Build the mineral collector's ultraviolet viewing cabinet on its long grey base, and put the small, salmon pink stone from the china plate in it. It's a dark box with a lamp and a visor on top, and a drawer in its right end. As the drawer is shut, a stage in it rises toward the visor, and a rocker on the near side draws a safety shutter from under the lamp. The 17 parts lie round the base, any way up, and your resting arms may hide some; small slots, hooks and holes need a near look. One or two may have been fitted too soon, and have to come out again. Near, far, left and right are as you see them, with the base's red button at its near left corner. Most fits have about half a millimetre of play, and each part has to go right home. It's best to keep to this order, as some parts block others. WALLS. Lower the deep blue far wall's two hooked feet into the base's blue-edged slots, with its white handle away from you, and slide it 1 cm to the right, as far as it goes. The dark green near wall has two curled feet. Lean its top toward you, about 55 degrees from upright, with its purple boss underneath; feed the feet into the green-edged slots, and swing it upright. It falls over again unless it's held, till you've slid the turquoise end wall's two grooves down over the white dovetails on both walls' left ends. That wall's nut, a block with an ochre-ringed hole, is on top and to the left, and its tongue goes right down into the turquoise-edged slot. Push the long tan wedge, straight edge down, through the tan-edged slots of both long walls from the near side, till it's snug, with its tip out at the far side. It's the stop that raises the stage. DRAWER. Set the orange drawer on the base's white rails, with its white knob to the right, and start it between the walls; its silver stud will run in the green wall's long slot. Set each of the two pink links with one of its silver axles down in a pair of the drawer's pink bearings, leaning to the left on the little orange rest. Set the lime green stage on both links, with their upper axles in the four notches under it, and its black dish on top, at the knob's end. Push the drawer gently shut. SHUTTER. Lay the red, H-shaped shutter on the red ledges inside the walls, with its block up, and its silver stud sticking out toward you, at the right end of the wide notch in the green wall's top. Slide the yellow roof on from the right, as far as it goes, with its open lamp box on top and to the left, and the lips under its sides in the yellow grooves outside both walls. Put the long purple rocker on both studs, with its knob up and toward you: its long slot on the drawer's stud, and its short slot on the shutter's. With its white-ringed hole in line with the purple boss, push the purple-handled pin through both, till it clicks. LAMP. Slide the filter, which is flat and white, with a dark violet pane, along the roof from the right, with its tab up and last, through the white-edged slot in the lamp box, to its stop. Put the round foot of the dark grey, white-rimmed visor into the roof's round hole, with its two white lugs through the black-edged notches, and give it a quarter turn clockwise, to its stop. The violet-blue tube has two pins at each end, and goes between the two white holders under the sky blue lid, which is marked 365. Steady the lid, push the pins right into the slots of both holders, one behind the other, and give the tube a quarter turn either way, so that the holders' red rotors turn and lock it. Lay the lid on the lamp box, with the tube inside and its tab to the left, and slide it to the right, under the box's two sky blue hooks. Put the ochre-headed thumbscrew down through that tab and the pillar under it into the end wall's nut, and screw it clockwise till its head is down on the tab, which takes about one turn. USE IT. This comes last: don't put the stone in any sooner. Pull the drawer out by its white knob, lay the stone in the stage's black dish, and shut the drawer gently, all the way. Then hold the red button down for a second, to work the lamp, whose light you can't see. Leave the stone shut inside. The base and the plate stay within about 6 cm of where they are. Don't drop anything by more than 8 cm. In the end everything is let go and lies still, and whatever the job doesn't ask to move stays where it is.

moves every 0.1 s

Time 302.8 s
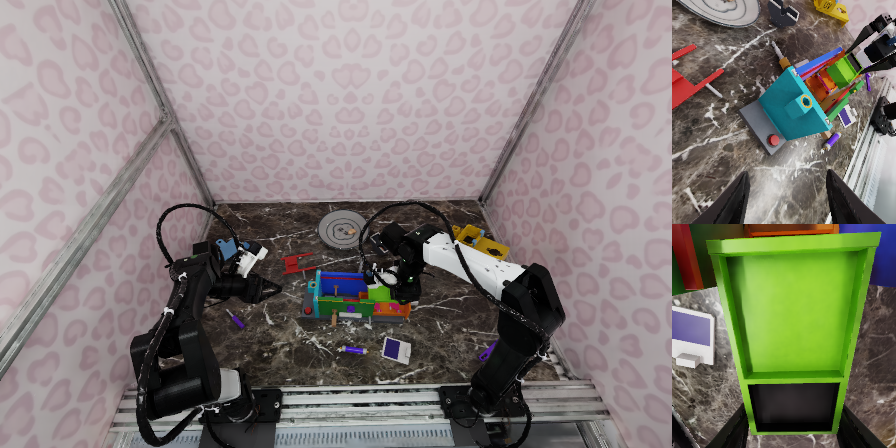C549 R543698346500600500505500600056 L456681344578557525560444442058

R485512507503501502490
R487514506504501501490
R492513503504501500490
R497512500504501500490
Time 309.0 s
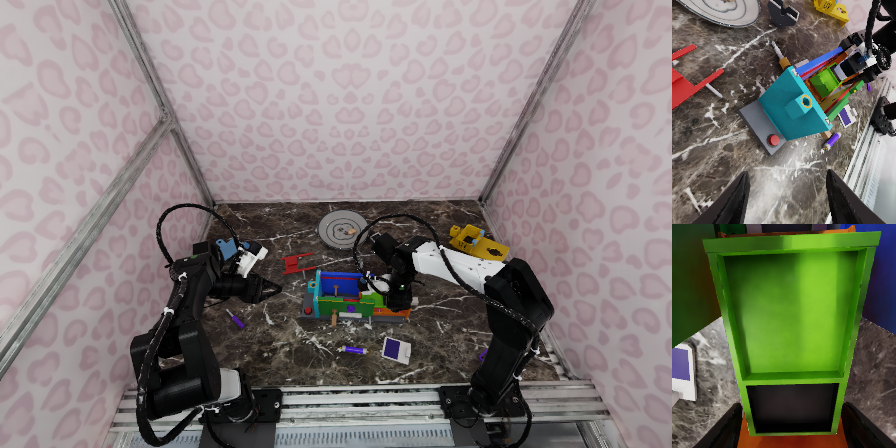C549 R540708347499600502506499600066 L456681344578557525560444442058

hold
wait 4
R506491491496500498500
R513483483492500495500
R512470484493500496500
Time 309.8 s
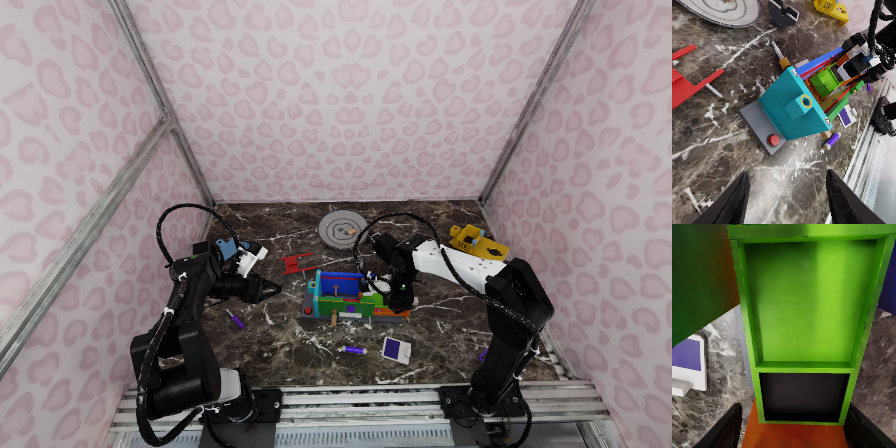C549 R541706345501600497506503600066 L456681344578557525560444442058

R508460487495500497500
R498452479490494508500
R490446469484488518500
R499436469480491533500
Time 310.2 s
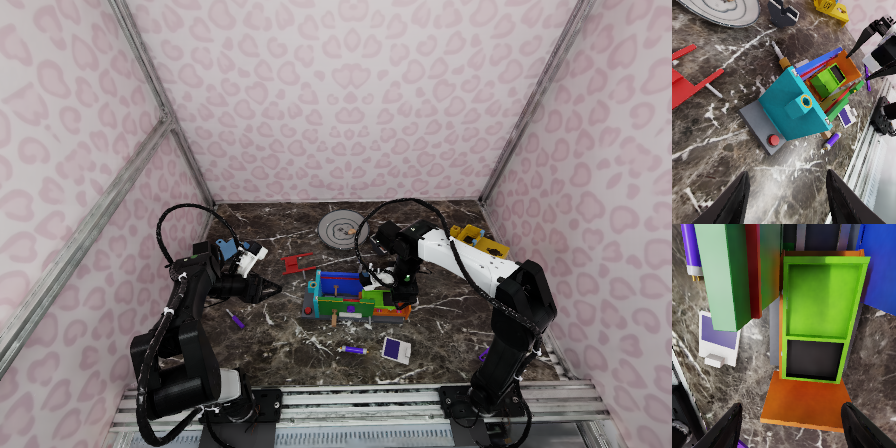C549 R540693342493599488500512599066 L456681344578557525560444442058

R512428474479496544500
R530440500487508548500
R536454522495516548500
R531499525491518540500
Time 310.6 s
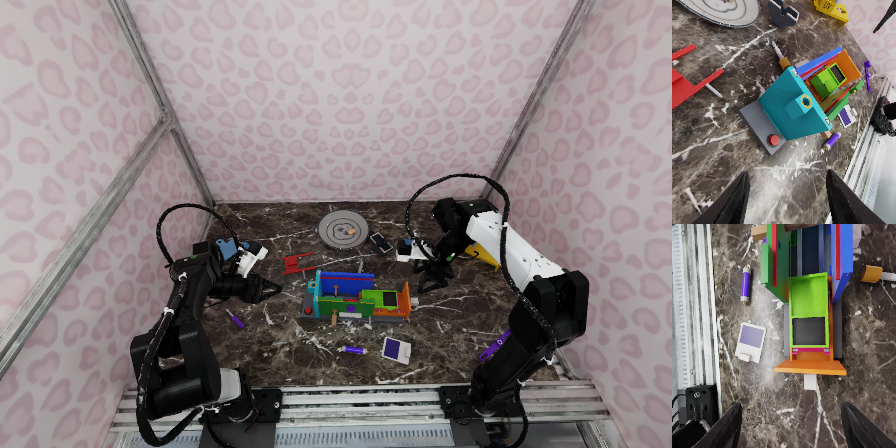C549 R551678345455587481506524597066 L456681344578557525560444442058

R523535522484517534500
R515562508476514529460
R514569504475515526460
R513555497481515522460
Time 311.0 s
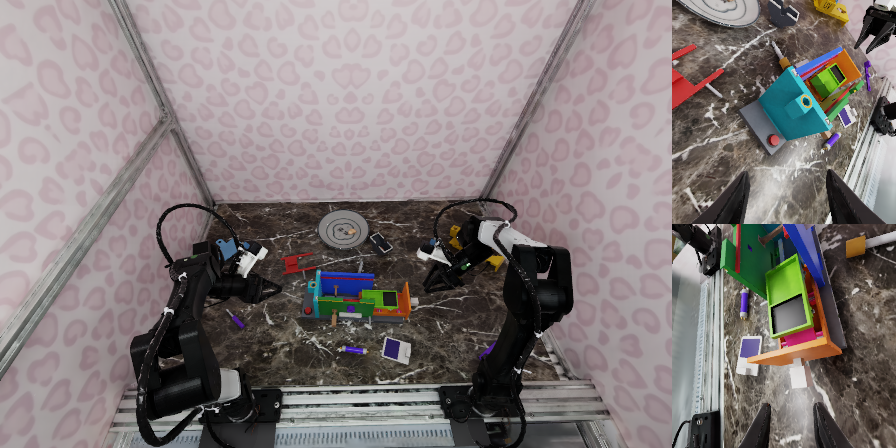C549 R562697350426562474516554583023 L456681344578557525560444442058

R513542494485515518472
R507526492489512513482
R503517492491508509500
R499508494495505506500
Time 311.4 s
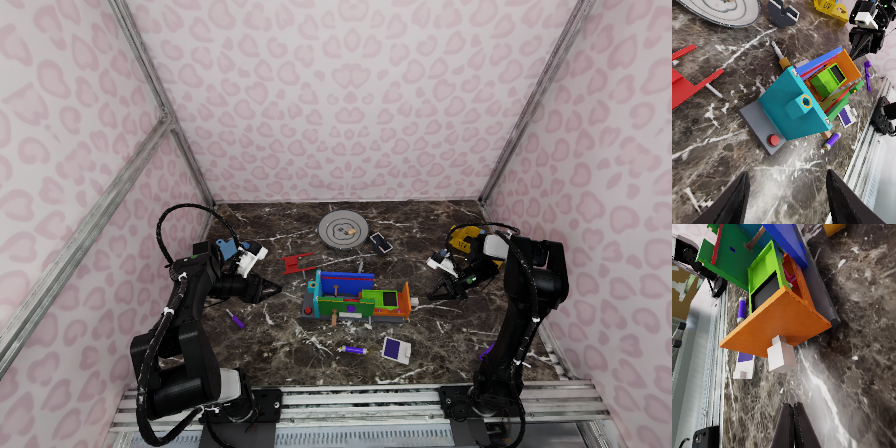C549 R567706348417550477519566573000 L456681344578557525560444442058

R497503496497502504500
R497501496498501503500
R497500496498501502500
R497500496498501502500
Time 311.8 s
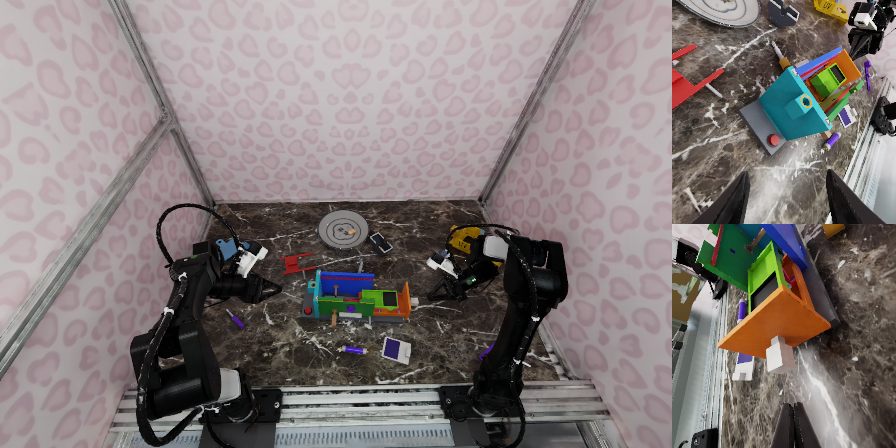C549 R566707348416549477519566573000 L456681344578557525560444442058

R497500495497501502500
R497500496497501502500
R498500497
R499500497
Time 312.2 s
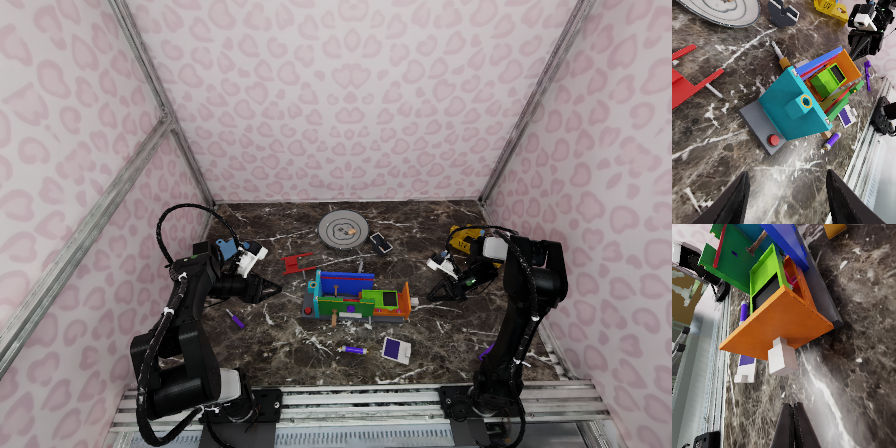C549 R566707347415547477518567572000 L456681344578557525560444442058

R500500498
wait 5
R495503500501501500500
R490507502502503499500
R487508498501502499500
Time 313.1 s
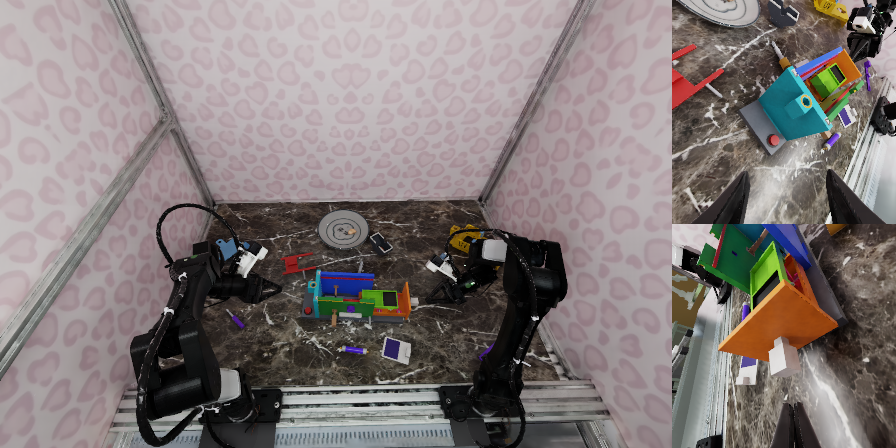C549 R564708346414546477519570569000 L456681344578557525560444442058

R486505497502500499500
R491501501503499499500
R496498504504500499500
R496497507505502499500
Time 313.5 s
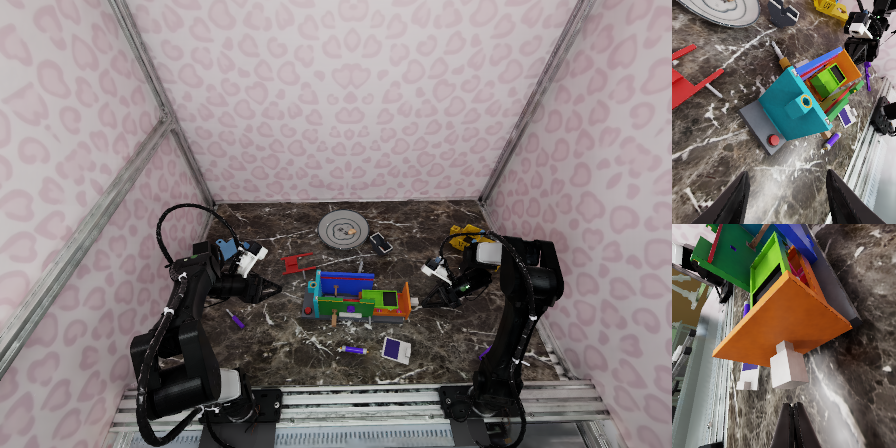C549 R562710344414545475518571568000 L456681344578557525560444442058

R493498509505503499500
R489498509505502499500
R487496509505502498500
R485495510505501498500
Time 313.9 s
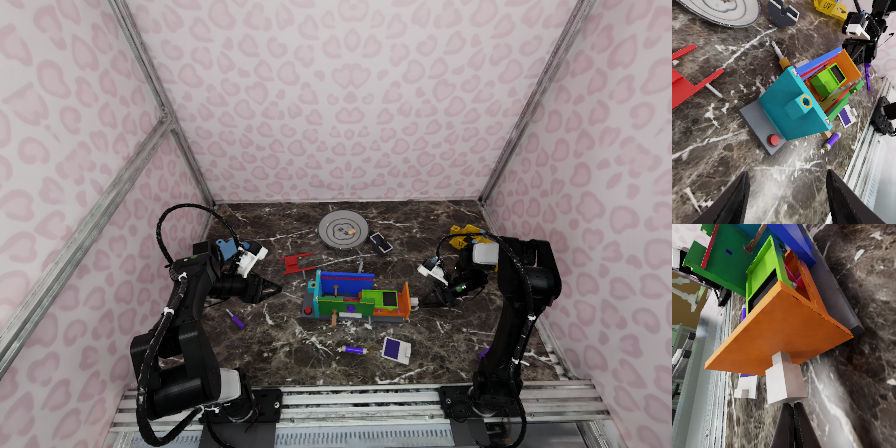C549 R559711344414545475519572567000 L456681344578557525560444442058

R484494509505502499500
R482495509506502500500
R482495509506502500500
R482494510506502500500
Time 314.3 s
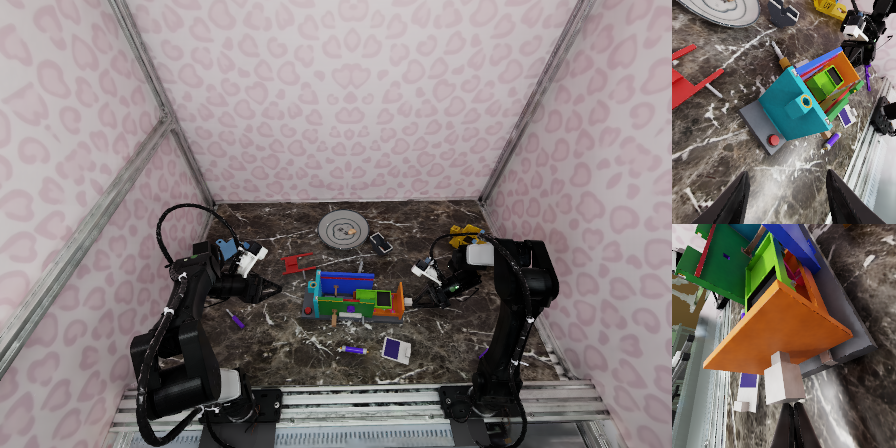C549 R554711344415546475519572567000 L456681344578557525560444442058

R481493511506502500500
R481493511506502500500
R481493511506502501500
R481493511506502501500
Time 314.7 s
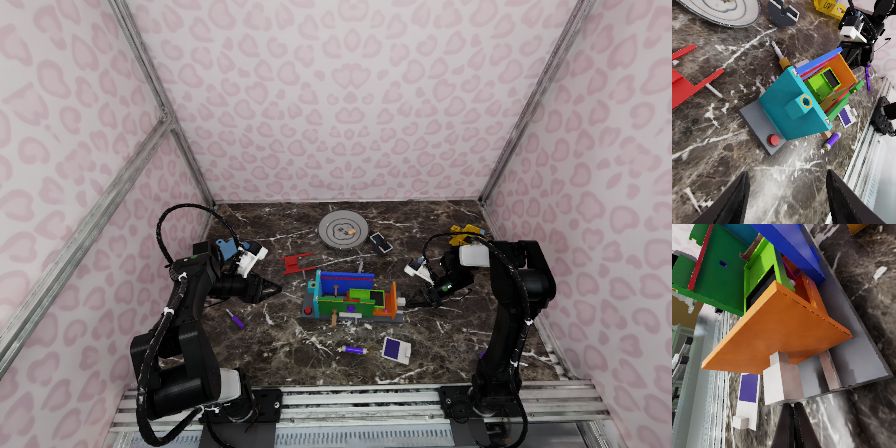C549 R549711345415547475520572567000 L456681344578557525560444442058

R481493511506502501500
R480492511507502501500
R480491512507502501500
R480491512507502502500
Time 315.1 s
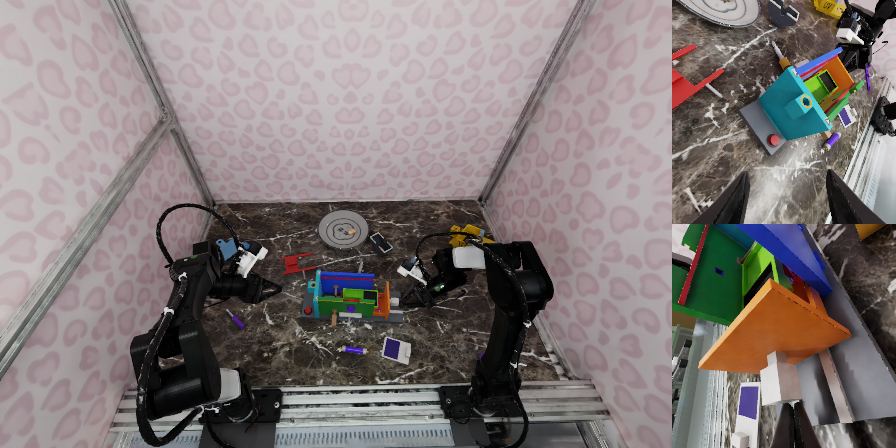C549 R544712345416547475520572567000 L456681344578557525560444442058

R480491512507502502500
R480491511507502502500
R481490511507501502500
R484489512508501503500
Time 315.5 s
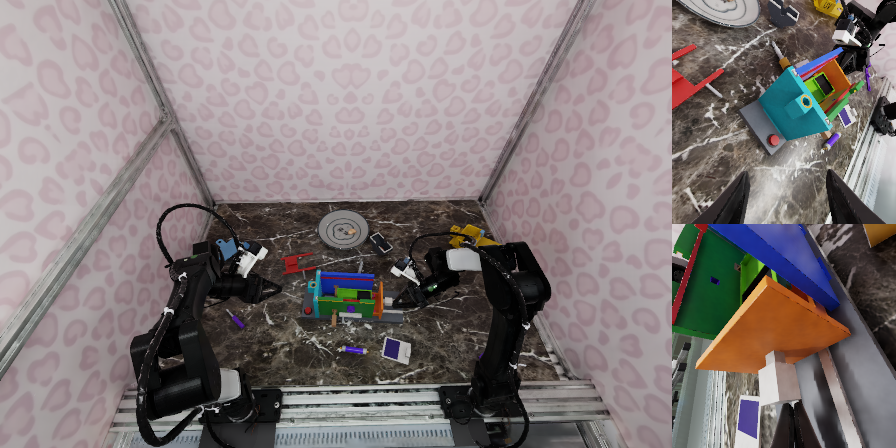C549 R539712345416548475521572566000 L456681344578557525560444442058

R486489511508501503500
R485488510508501504500
R485487508508500504500
R486485508508499505500
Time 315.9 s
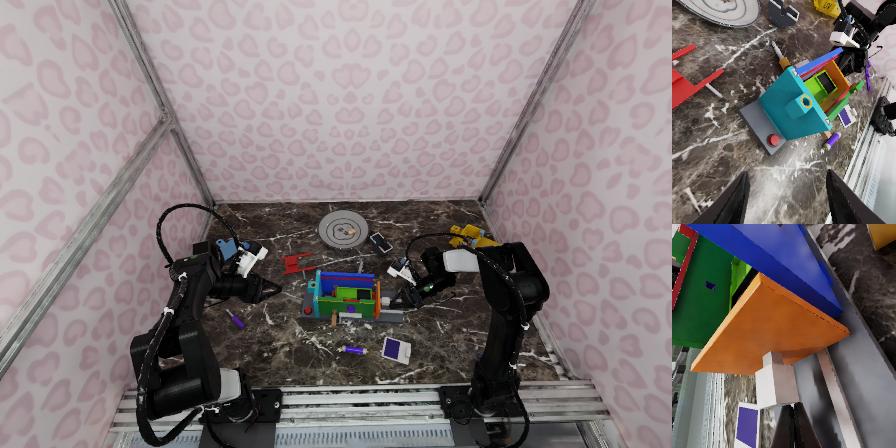C549 R537713345416548474521572566000 L456681344578557525560444442058

R487484508508499505500
R489484508508500505500
R490484509508500505500
R492484509508500505500
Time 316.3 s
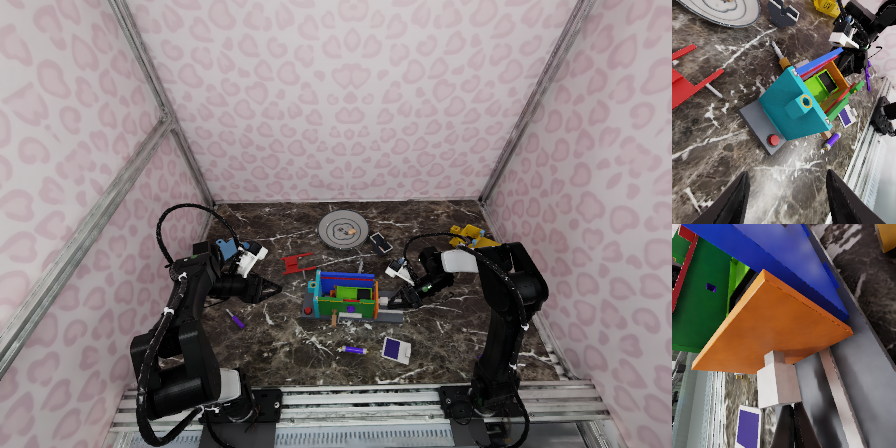C549 R536713344416548474521572566000 L456681344578557525560444442058

R493484509508500505500
R493484509508500505500
R493484509508500505500
R493486509507500504500
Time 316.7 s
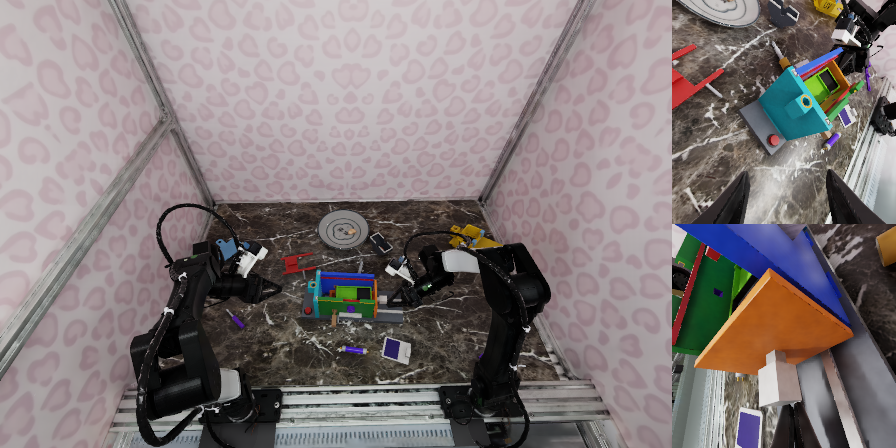C549 R535711345416548476520570569000 L456681344578557525560444442058

R495491507505500503500
R495494505503500503500
R495494505504500503500
R496494505504500503500
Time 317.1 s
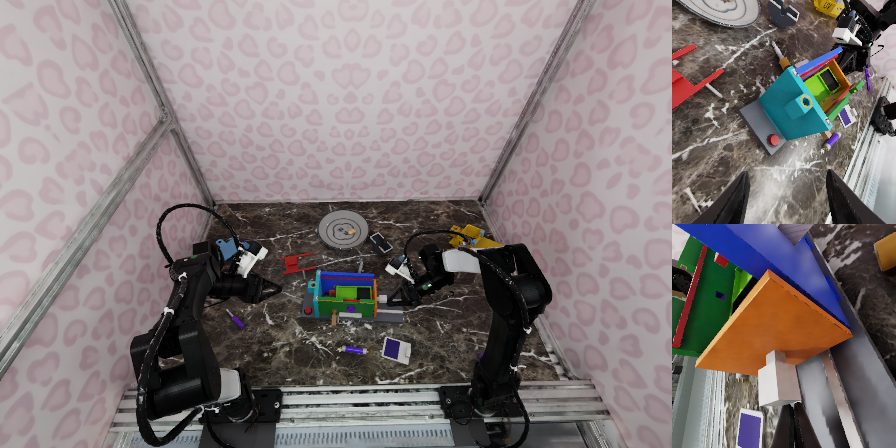C549 R535710345416548476520570569000 L456681344578557525560444442058

R496494504503500503500
R496494504503500503500
R496494504503500503500
R496494504503500503500
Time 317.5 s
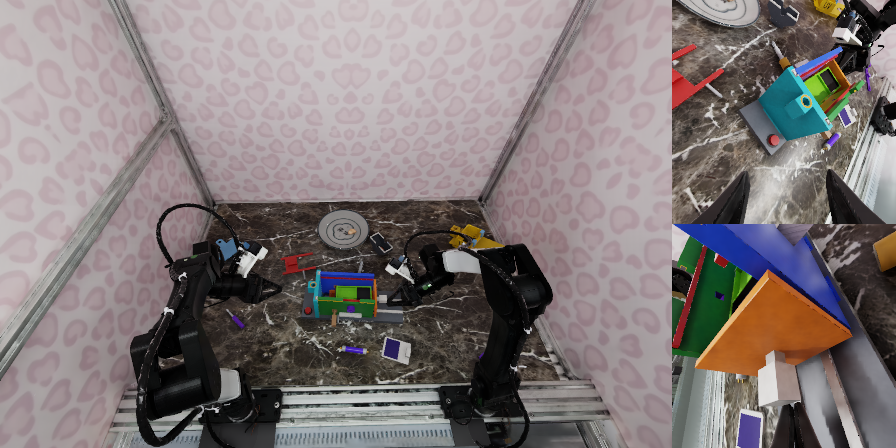C549 R535710345416548476521570569000 L456681344578557525560444442058

R496494504503499503500
R496494504503499503500
R496494504503499503500
R496494504503499503500
R500497501502499502500
R504499499501499500500
R506498500501500499500
R507497501501501498500
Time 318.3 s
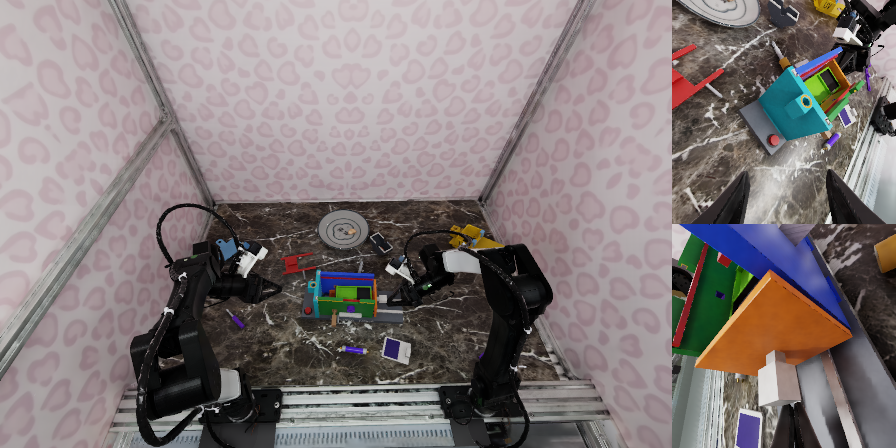C549 R535710346416548476520569570000 L456681344578557525560444442058

R507494503502501497500
R507490504503501496500
R503490505503501497500
R501495505501502496500
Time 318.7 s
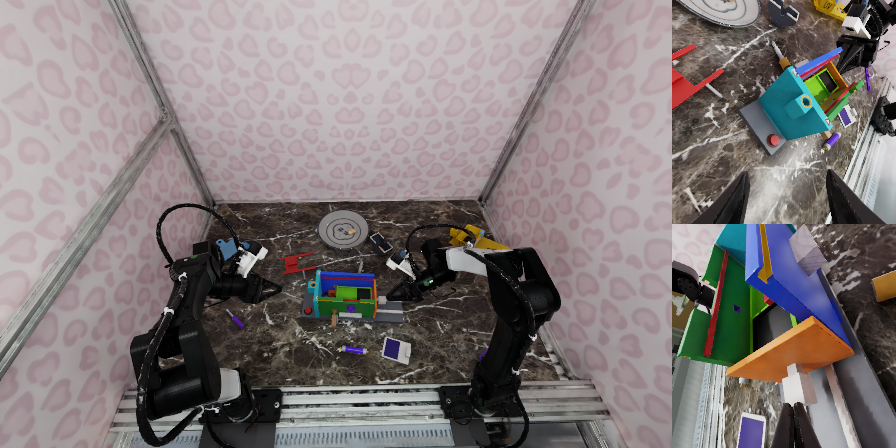C549 R534704348414547480518564575000 L456681344578557525560444442058

R503507501497502494500
R504513498495501494500
R504513497495501494500
R503513496496500494500
